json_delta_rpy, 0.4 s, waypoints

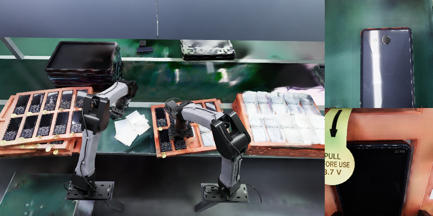R 261 -114 40, -5 -5 -100, 15 -99 4, 72. L 417 262 29, -3 51 -86, 100 -3 -6, 76. Camera -149 -22 903, 57 1 -82, 2 -100 0

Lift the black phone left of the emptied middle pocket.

{"right": {"position": {"x": 6.8, "y": 4.9, "z": -8.2}, "rotation": {"roll": 1.1, "pitch": -1.1, "yaw": 0.4}, "grip": 0.80}, "left": {"position": {"x": 7.8, "y": -1.6, "z": 29.7}, "rotation": {"roll": -0.9, "pitch": -2.6, "yaw": -0.5}}}
